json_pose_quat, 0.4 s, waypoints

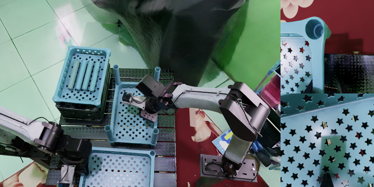R 174 -48 48, 6 41 -91, 99 -17 -2, 0. L -78 148 19, -31 -28 -91, -4 96 -29, 33. Camera -223 -80 950, 48 4 -88, 10 -99 1
{"right": {"position": [0.174, -0.048, 0.048], "rotation": [0.143, -0.748, -0.628, -0.157], "gripper": 0.000}, "left": {"position": [-0.078, 0.148, 0.019], "rotation": [0.160, -0.006, -0.976, 0.146], "gripper": 0.033}}

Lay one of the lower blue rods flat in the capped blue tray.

{"right": {"position": [0.164, -0.069, 0.029], "rotation": [0.131, -0.754, -0.631, -0.132]}, "left": {"position": [-0.075, 0.134, 0.106], "rotation": [0.183, 0.112, -0.958, 0.190], "gripper": 0.034}}
